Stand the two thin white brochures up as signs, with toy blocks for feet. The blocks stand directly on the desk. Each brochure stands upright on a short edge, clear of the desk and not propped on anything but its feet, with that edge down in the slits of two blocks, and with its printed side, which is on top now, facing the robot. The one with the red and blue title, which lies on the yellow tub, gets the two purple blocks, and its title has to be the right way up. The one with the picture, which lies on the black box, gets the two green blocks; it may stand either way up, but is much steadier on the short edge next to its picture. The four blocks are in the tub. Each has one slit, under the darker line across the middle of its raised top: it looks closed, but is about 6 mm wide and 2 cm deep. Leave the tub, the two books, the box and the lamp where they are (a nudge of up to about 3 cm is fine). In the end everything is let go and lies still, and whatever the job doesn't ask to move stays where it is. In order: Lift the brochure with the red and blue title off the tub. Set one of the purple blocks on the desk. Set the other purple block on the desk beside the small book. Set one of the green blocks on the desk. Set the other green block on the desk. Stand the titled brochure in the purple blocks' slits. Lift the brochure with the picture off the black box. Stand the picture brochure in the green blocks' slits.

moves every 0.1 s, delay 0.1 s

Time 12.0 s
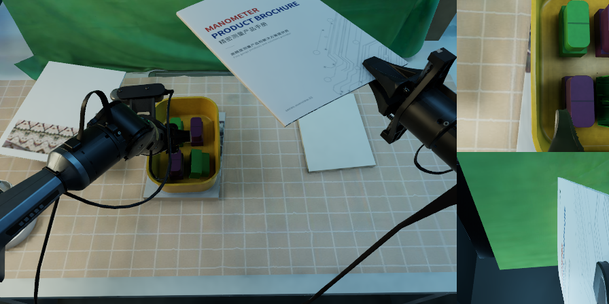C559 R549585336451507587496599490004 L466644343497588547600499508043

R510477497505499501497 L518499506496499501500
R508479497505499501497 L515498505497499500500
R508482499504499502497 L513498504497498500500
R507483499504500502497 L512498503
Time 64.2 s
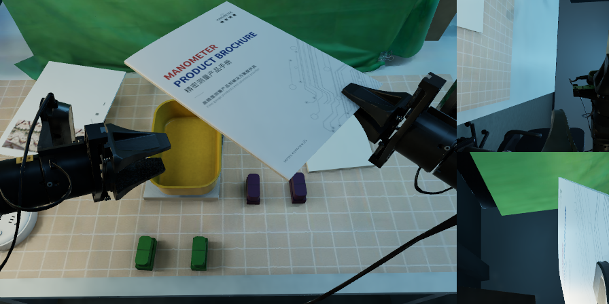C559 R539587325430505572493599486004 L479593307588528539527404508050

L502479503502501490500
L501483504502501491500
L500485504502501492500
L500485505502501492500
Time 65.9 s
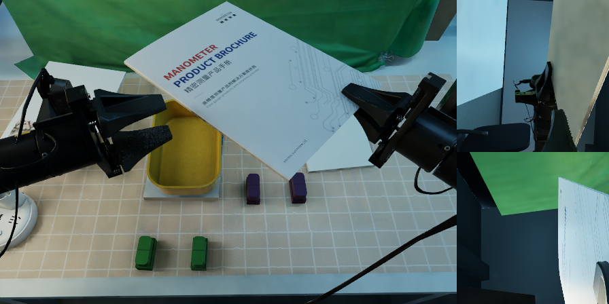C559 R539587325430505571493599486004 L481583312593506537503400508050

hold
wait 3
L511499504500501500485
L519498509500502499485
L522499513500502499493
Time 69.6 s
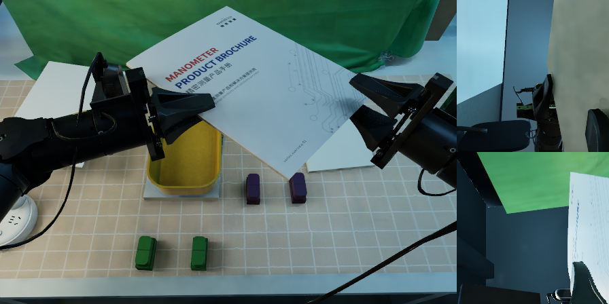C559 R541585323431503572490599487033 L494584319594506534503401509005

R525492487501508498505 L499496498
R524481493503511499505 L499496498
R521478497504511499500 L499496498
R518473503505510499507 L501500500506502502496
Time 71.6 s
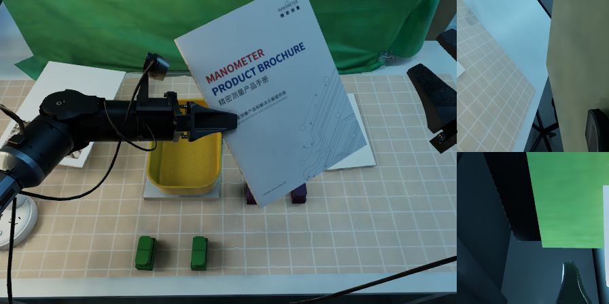C559 R554565320448490585488599504044 L502602325597522513525426438005

L510518504520512508496
L509518504520512508496
L509518504520512508496
L509519504520512508496
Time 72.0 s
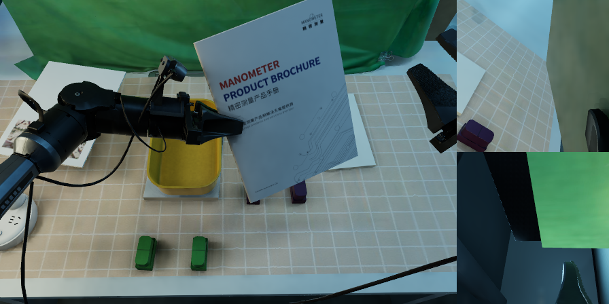C559 R554565320448490585488599504044 L504609327595529508524445420005

L509519504520512507496
L508518505520512507496
L507518505519512507496
L506518505519512508496
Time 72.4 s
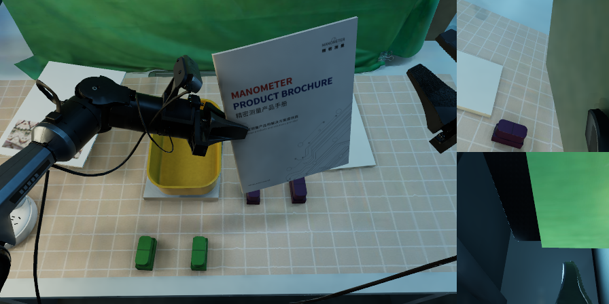C559 R554565320448490585488599504044 L506614329593536505518465408005

L506518505518512508496
L506520506518512508496
L505523506518513507496
L504524504512509505496
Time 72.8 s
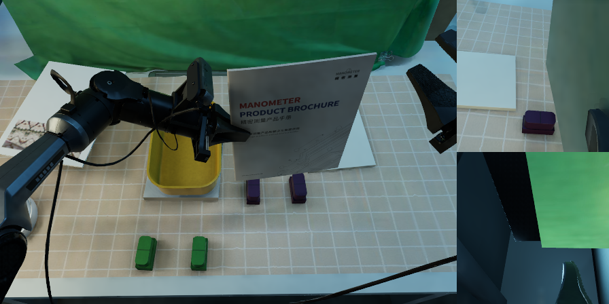C559 R554566320448490585488599504044 L507622332590544502507491401005

L503522502506506502496
L503519501502503501496
L503518500
L503516500
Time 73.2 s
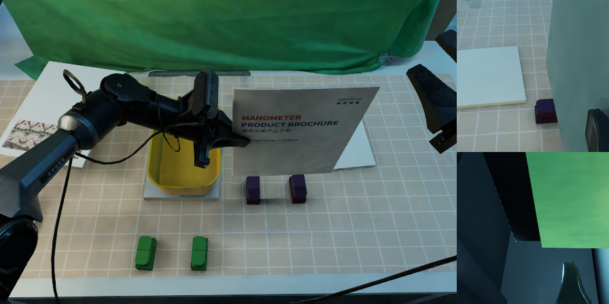C559 R554566320448490585488599504044 L507628333588548500499502400005

L503513499
L503512499498500499496
L503512499
L504512499
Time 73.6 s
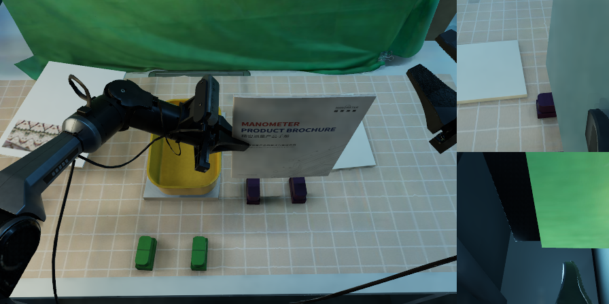C559 R554566320448490585488599504044 L507631333587548500499503400005

L504509499
L503506499497500499496
L503504499497500499496
L503503498497500499496
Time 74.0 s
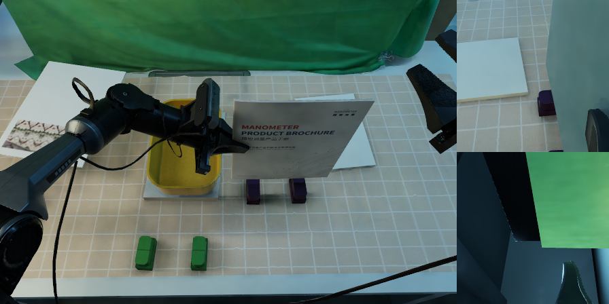C559 R554566320448490585488599504044 L507633333587548501498504400005

L503503498496500499496
L503503498496500499496
L503503498497500499496
L502501498
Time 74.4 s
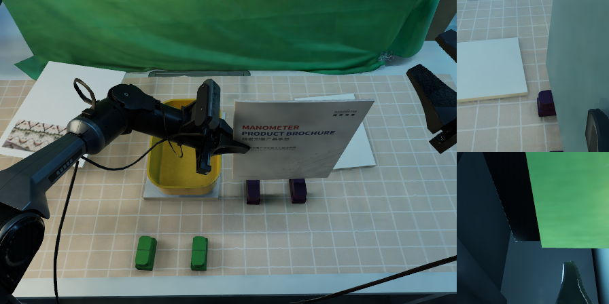C559 R554566320448490585488599504044 L508634333588548500498503400005

L501500498
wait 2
L500502498
L500504497
L501505497499500501496
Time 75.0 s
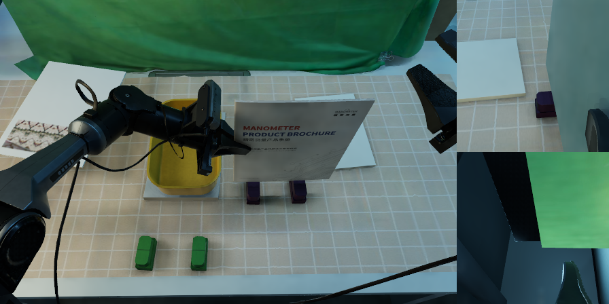C559 R554566320448490585488599504044 L508634333588548500499501400005

L501504497
L501503499
L500503500
L499502501
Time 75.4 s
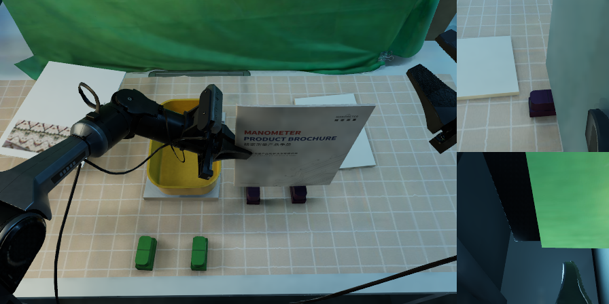C559 R554566320448490585488599504044 L509636331588548498498499400005

L499501502
L499500502
L500499503
L500499503
L500499502
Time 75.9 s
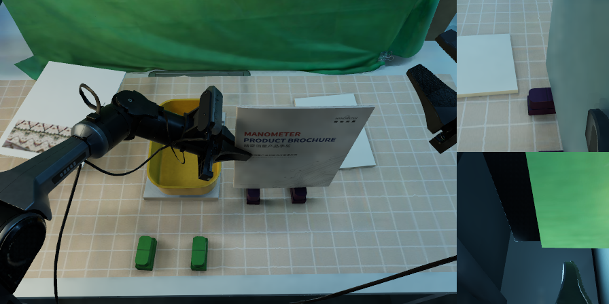C559 R554566320448490585488599504044 L508637331587548498498499400005

hold
hold
hold
hold
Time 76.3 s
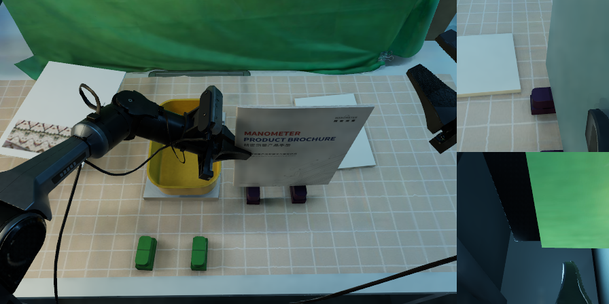C559 R554566320448490585488599504045 L508637332587549499499500400005

L499500502
L499501503501501499496
L499502503
L499503503
L499504503
L498505502
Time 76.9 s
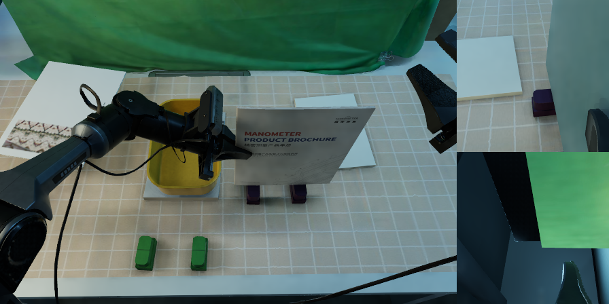C559 R554566320448490585488599504045 L509637332588548499498502400005

L498507502
L498508502
L498512502
L498514503
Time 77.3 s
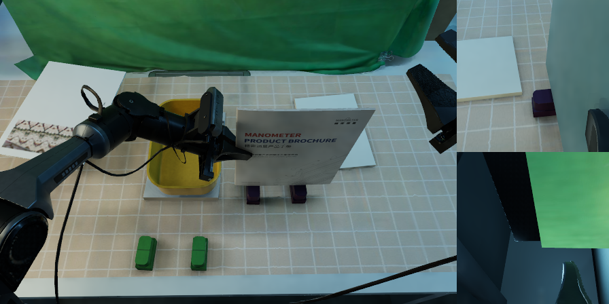C559 R554566320448490585488599504045 L509637332588547499497502400005

L498513503
L497513503498499502496
L497513503498499502496
L497514502498499503496
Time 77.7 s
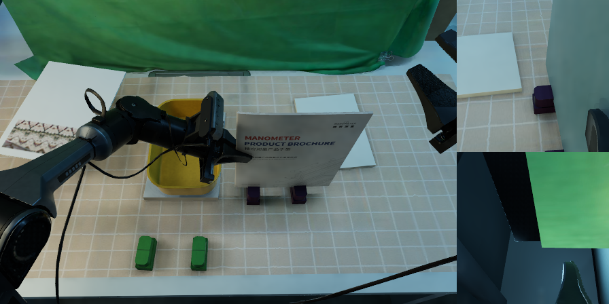C559 R554566320448490585488599504045 L509640332588548499497502400005

L497513502499499503496
L497512502
L497512502
L498512502
L497512501
L498511501
L498510501
L498509500
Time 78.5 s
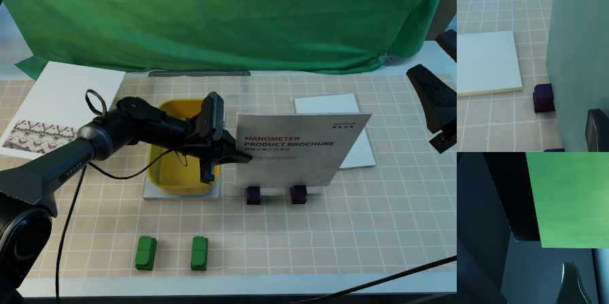C559 R554566320448490585488599504045 L509641332588548499498502400005

L498509500
L498508500
L498508500
L498507500
L499507500
L499506500
L499506500
L499505500
L499505500
L499505500
L499505500
L499504500
L499504500
L499504500
L499504500
L499504500
L499504500
L499504500
L499504500
L499504500
L499505500
L499506500
L499507500
L499508500
L499507500
L499507501
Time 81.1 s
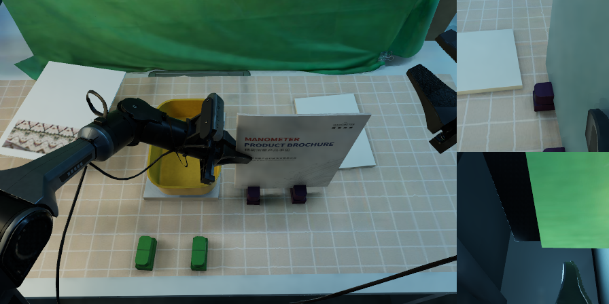C559 R554566320448490585488599504045 L509641332588548499498502400005

L499507501
L499506501
L499506501
L499506501
L499506501
L499506502
L499506501
L499506501
L499506501
L499506501
L499506501
L499500501
L499494501
L499495501499500501514
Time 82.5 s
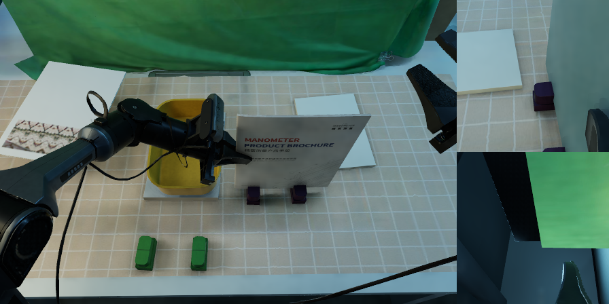C559 R554566320448490585488599504045 L509642332588548499498502400005

L499496500
L499495500
L502481499500501496490
L504475499501500494490
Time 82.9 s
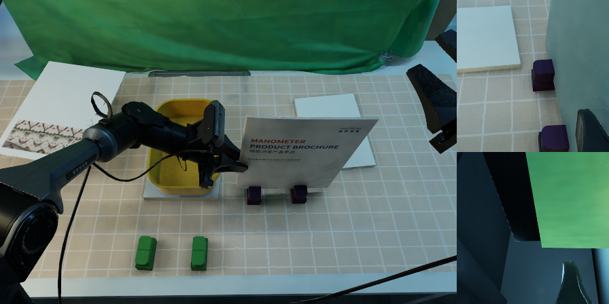C559 R554566320448490585488599504045 L507648333584554498498500400015

L504474499501500494500
L504475499502501494500
L503478500502501495500
L503484501502500496500
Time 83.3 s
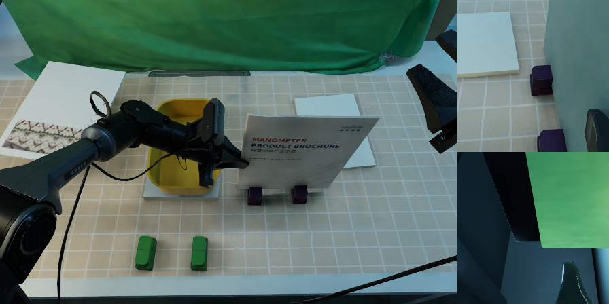C559 R554566320448490585488599504045 L508645332586552498498500400006

L501492500501500498540
L500498500500500499540
L500500500500500500526
L500501501500500500507
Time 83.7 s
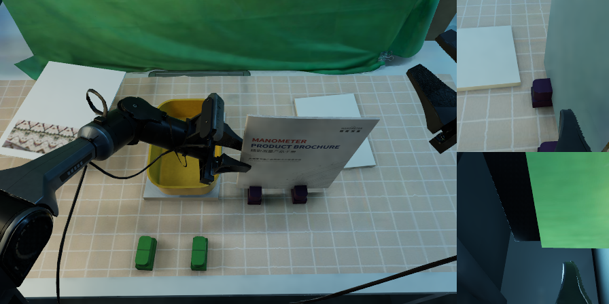C559 R554566320448490585488599504045 L509642332587549498498501400042

hold
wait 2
L486496501501499501500
L472490502502498502500
L470489501502498502500
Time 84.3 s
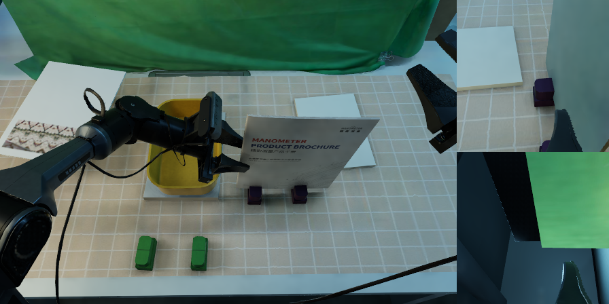C559 R554566320448490585488599504045 L508641333587549499498501400046

L466493497503496506500
L462497494503494509500
L469500493503495509500
L472505494505493512500
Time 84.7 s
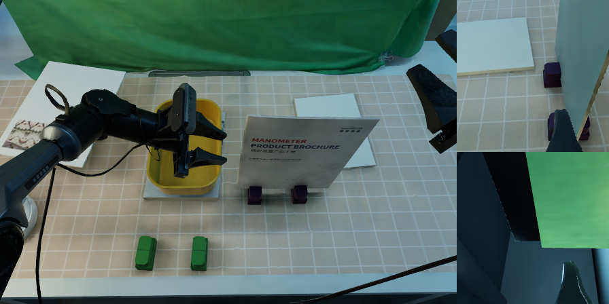C559 R554566320448490585488599504045 L495635334585553507504507400046

L473510495507491515500
L471512496510489518500
L470513497511488519500
R486500506501494496500 L471512497512488518500
